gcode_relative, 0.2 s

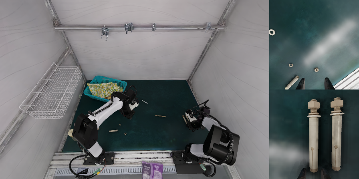R 220 -383 17, 30 5 -95, 17 -98 0, 22. L 244 95 138, 0 -18 -98, -66 -74 14, 27. Camera -126 68 882, 65 -2 -76, -2 -100 1

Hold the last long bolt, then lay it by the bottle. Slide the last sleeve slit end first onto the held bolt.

T1 G91 G1 X-1.9 Y-0.7 Z8.1 A0.0 B0.0 C0.0 S22.1
T2 G91 G1 X-1.9 Y2.7 Z-2.4 A0.4 B0.8 C3.6 S28.0
